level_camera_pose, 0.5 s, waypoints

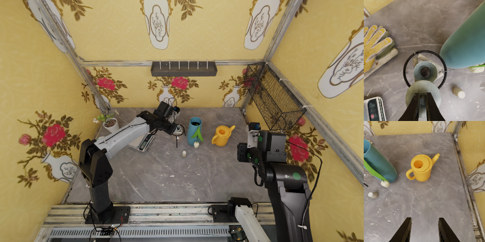R 262 507 274, 5 71 70, 100 0 -7, 34. L -59 622 467, 32 83 45, 80 1 -60, 8. Camera 800, -1 77 64, 100 1 0
R566627318505571570600500493034 L485655367532583545580501440008

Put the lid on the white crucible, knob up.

L486655367533583545580501440000
